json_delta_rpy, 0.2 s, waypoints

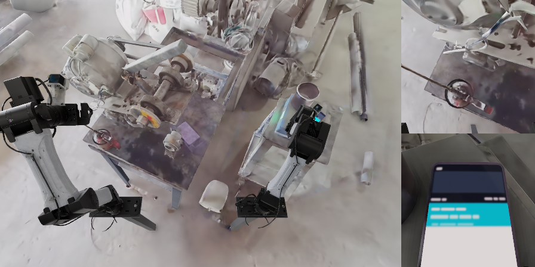R 415 -592 23, 50 -64 -58, -78 -62 1, 76. L 238 368 366, 63 -1 -78, 0 -100 1, 95. Camera -171 -41 978, 48 -1 -88, 0 -100 1

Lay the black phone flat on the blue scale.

{"right": {"position": {"x": 2.1, "y": -2.1, "z": -8.7}, "rotation": {"roll": 0.1, "pitch": 0.5, "yaw": -1.5}, "grip": 0.38}, "left": {"position": {"x": 0.0, "y": -0.1, "z": 0.0}}}
